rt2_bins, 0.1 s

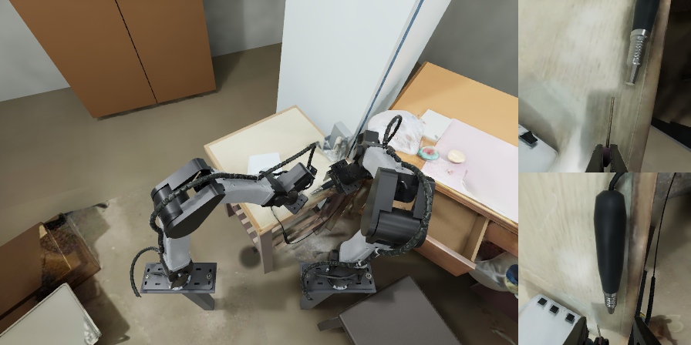R 282 -234 59, 21 35 -91, -82 -45 -36, 36. L 244 -123 36, 38 -37 -85, -72 -69 -2, 8. Camera -171 6 835, 54 -1 -84, 0 -100 1

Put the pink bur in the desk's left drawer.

0 126 131 136 135 121 128 194 132 126 132 123 137 128 255
